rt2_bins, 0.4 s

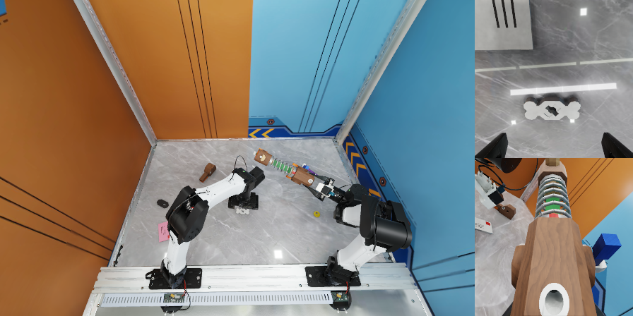R 343 -252 165, 60 80 2, 61 -47 63, 52. L 271 34 53, 1 -1 -100, -8 -100 0, 83. Camera -113 53 892, 63 0 -78, -1 -100 -2

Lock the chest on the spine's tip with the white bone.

0 128 127 129 128 127 127 223 128 129 128 128 128 128 28
